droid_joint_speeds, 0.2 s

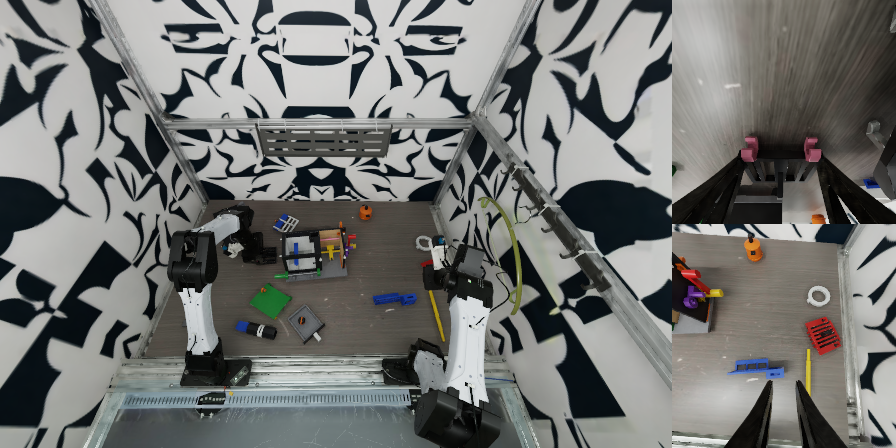R joints -23 52 53 -56 -17 -22, 238 -348 210, 62 4 -79, 8 -100 1, 24. L joints -2 126 92 -53 11 -100, 420 250 18, 4 -20 -98, 99 13 2, 78. Camera -129 -46 891, 63 -2 -77, -1 -100 1

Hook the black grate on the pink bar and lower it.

[0.00, 0.00, 0.00, 0.00, 0.00, 0.00, 0.74, 0.01, -0.11, 0.23, -0.79, 0.02, -0.16, 0.58]
